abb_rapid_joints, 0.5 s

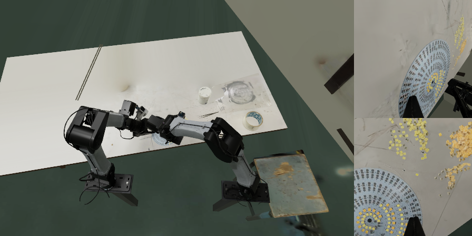R joints 62 124 89 -53 22 85, 247 23 24, 34 -14 -93, -40 -92 0, 2. L joints -12 100 37 -8 43 -25, 269 139 14, 11 -71 -70, 6 -70 72, 0. Camera -182 4 1000, 48 1 -88, 6 -100 2
T_ROB_R: MoveAbsJ [62.0,124.1,88.5,-52.5,21.6,84.9], vmax, fine, tool0;
T_ROB_R: g_MoveTo 2.4;
T_ROB_L: MoveAbsJ [-11.6,99.6,37.2,-7.9,42.6,-25.2], vmax, fine, tool0;
T_ROB_L: g_MoveTo 0.0;

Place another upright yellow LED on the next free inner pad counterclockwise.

T_ROB_R: MoveAbsJ [62.2,124.7,88.0,-51.9,21.5,85.0], vmax, fine, tool0;
T_ROB_R: g_MoveTo 0.0;
T_ROB_L: g_MoveTo 0.2;
